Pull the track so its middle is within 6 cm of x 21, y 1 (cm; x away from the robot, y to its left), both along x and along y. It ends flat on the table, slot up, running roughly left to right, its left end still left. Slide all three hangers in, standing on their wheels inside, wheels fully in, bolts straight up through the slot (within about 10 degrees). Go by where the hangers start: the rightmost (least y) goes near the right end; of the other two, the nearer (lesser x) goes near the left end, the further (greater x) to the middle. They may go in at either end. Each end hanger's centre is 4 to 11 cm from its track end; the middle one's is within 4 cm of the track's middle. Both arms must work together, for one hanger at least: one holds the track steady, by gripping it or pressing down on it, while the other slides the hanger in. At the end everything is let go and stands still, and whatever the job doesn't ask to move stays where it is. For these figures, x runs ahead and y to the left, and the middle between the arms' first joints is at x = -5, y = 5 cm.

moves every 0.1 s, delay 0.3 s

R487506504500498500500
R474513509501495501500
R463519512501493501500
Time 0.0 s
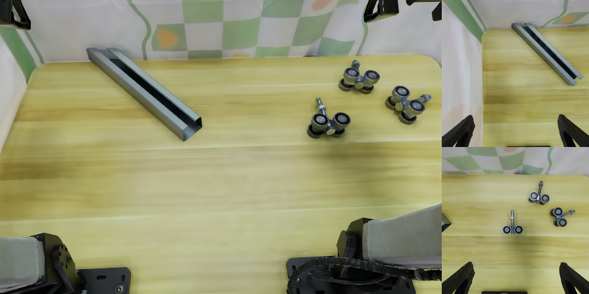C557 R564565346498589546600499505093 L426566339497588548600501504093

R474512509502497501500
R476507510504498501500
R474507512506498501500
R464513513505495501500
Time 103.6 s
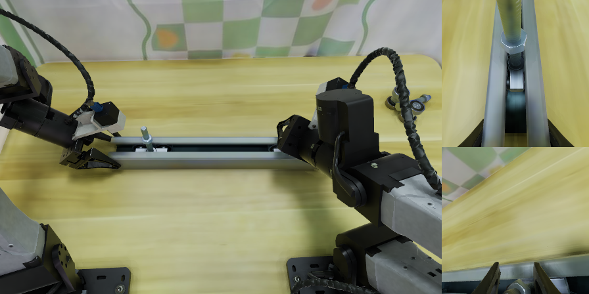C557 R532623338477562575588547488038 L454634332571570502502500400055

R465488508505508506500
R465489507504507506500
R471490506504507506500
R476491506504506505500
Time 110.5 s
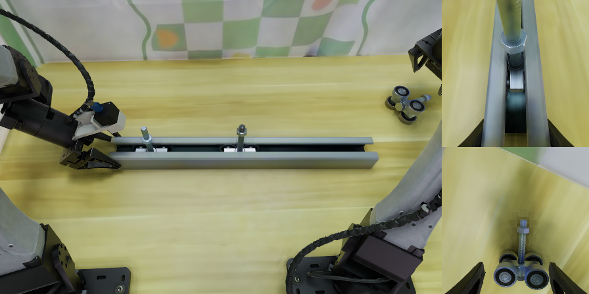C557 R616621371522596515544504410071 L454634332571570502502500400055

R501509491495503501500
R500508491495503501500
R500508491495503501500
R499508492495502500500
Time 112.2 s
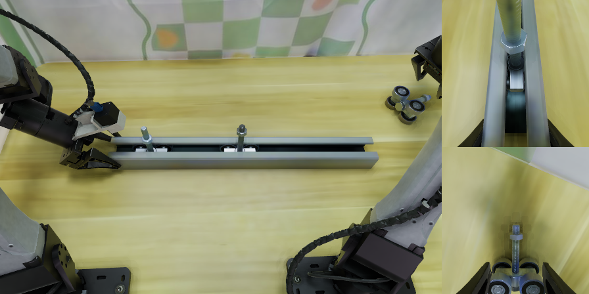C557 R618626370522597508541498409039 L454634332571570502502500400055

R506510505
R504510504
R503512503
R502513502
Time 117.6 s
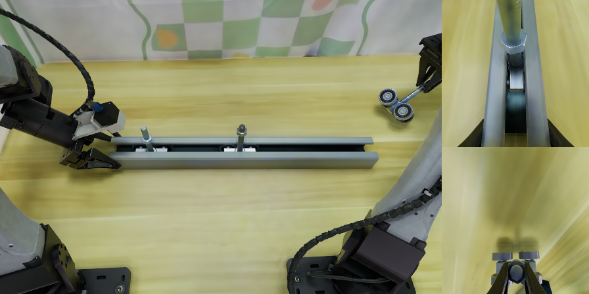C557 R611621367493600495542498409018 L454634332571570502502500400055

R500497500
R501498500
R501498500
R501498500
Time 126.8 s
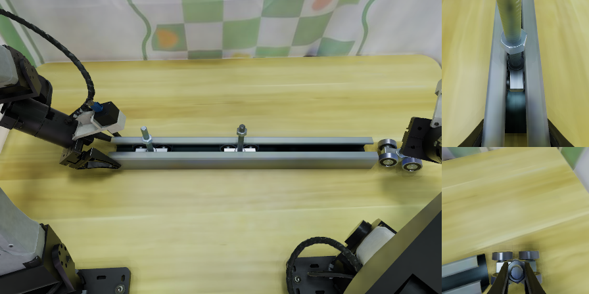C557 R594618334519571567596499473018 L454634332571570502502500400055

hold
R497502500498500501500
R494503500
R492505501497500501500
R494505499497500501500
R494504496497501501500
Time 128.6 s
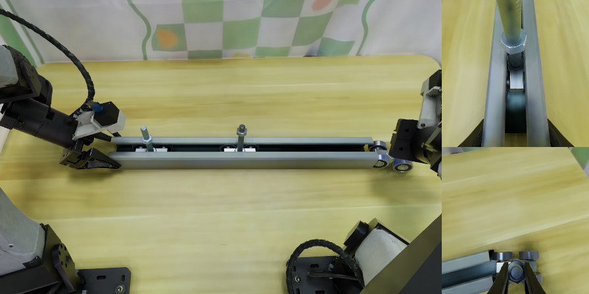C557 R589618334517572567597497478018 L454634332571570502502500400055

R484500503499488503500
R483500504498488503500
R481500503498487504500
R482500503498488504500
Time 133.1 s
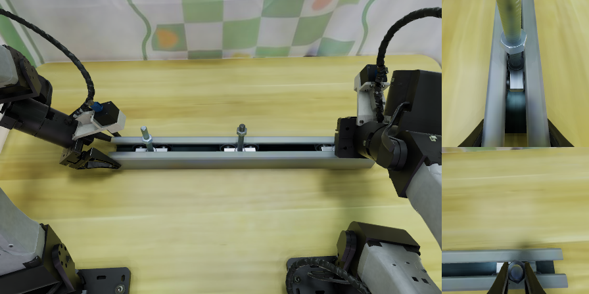C557 R562618336501573569600500498018 L454634332571570502502500400055

hold
R500501499499500500524 L500500500500500500532
R500501499499500500524 L500500500500500500532
R499503498499500500514 L499501499500500500527
R499505497497500500500 L493510500501502506500
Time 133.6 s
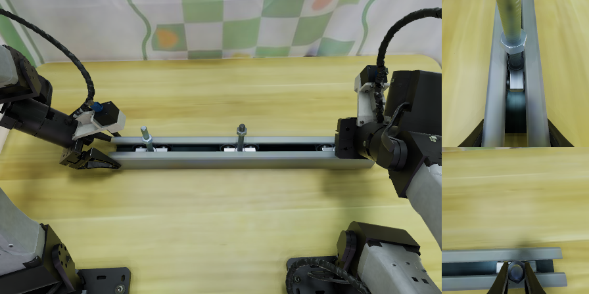C557 R562618336502572569600499498027 L454634332572569502503500400059

R499506496497500500500 L492513500501503508500
R499506496497500500500 L492514500501503508500
R499492494497500501507 L489500500501500508500
R499478491497500501507 L487485499501498507500
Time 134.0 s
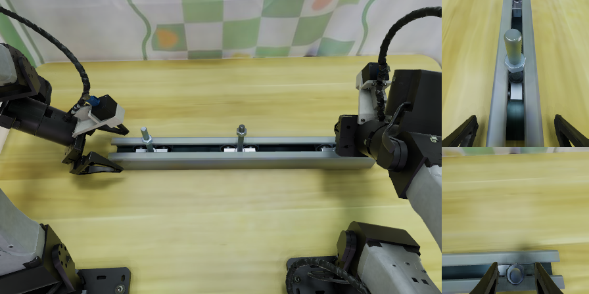C557 R562617337503571570600499498040 L456631332576565503504499400086

R506462493498500500509 L487471499500496505500
R513452496500499500506 L487462499499495504500
R526454499498499500507 L488461496496494502500
R532457501496496501500 L490461492494493501500
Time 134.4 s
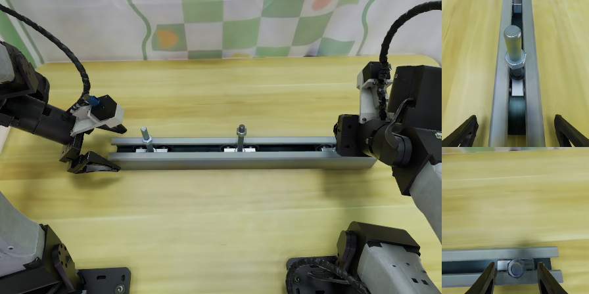C557 R563612336503572569600499497048 L454627333573568506505503400086

R518476501495493502500 L493475490493495501500
R501491499496491502500 L496487491493497501500
R486502496497490502500 L498498492493498501500
R487500497499492502500 L498501494494498501500
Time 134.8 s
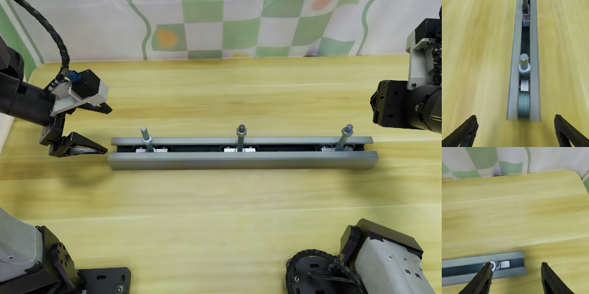C557 R578595337510571569599497488054 L451615334572568512510506401086

R490498499500494501500 L497502496496499502500
R492497499501495501500 L497502496496499502500
R494497500501497501500 L497502497497499502500
R496497500 L497501498
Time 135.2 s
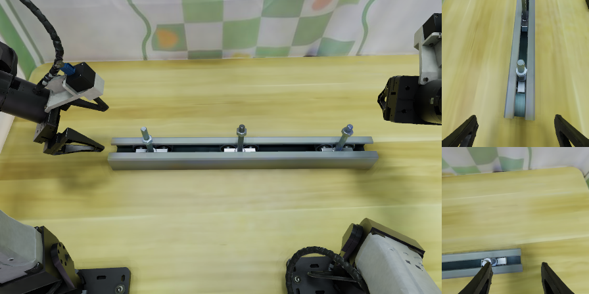C557 R575597336505574567600498494054 L451614332573568510511503401086

R498498501 L498501500
R499498501 L499500500
R500498501
hold
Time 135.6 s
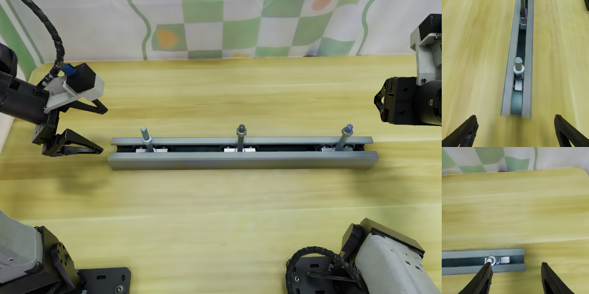C557 R574597336502573568600499497054 L450614332571569509512500401086

hold
hold
hold
hold
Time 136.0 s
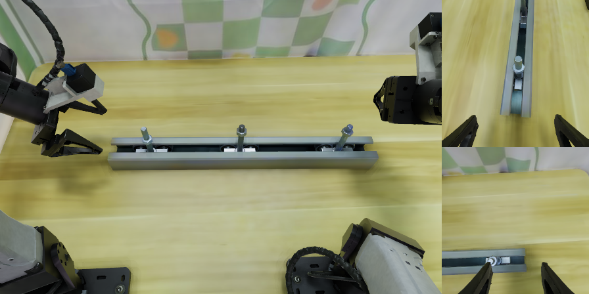C557 R574596336502573568600499497054 L450614331571570508512500401086

hold
hold
hold
hold
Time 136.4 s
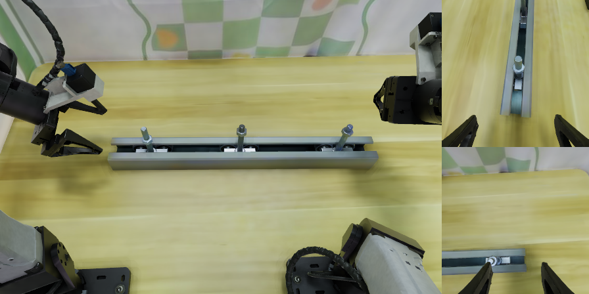C557 R574596336502573568600499497054 L450614331571570508512500401086

hold
hold
hold
hold
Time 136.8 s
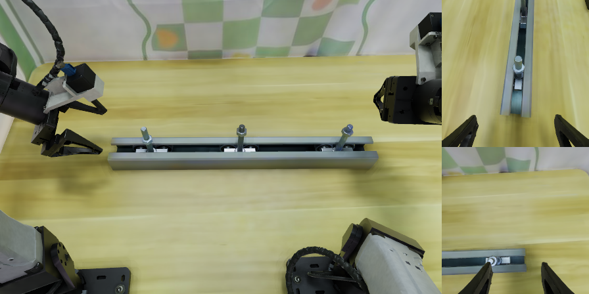C557 R574596336502573568600499497054 L450614331571570508512500401086

hold
hold
hold
hold
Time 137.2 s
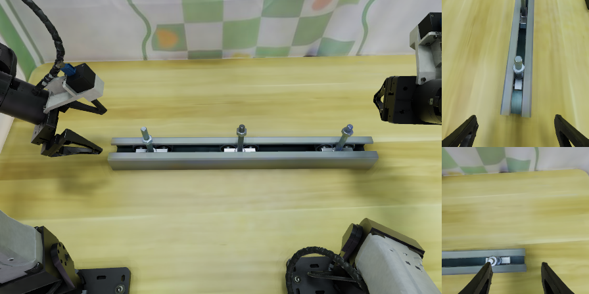C557 R574596336502573568600499497054 L450614331571570509512500401086

done
